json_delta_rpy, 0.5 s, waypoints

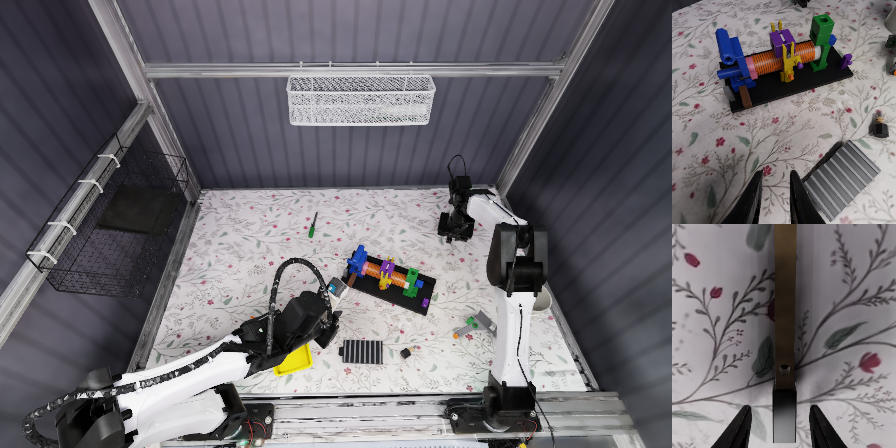R 512 -326 21, 24 -8 -97, -33 -94 0, 45. L 205 59 138, 58 -54 -62, -70 -72 -3, 21. Camera -123 62 872, 63 -1 -78, -2 -100 0

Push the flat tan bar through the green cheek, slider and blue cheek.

{"right": {"position": {"x": -1.0, "y": 0.0, "z": -2.1}, "rotation": {"roll": 0.0, "pitch": 0.3, "yaw": -0.1}, "grip": 0.46}, "left": {"rotation": {"roll": 0.1, "pitch": -0.2, "yaw": 0.0}}}
